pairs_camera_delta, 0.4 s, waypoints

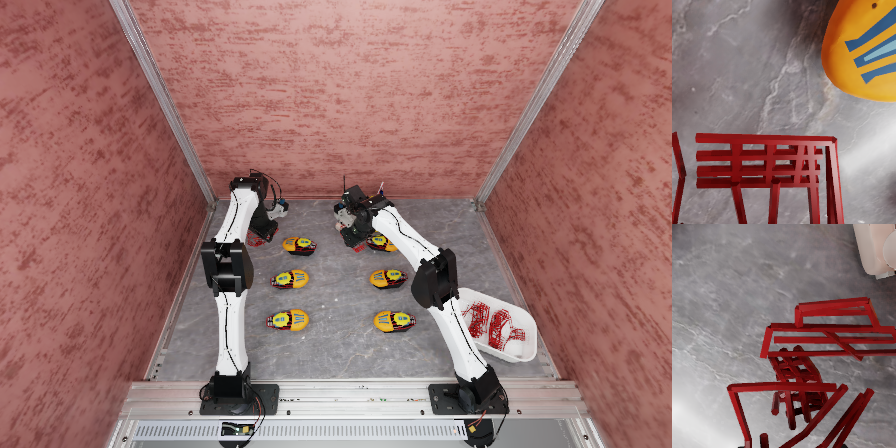R 53 59 976, -22 43 88, 79 -46 42, 34. L -244 45 975, 0 60 80, 78 50 -38, 34. Camera 888, 1 -63 -77

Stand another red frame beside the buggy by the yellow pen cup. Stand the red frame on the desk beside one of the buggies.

R: position x=-6 y=-12 z=+4 rotation rx=+1.5 ry=+0.2 rz=-1.3 grip=-6 | L: position x=-10 y=-7 z=+8 rotation rx=-0.1 ry=+0.5 rz=+1.1 grip=-6
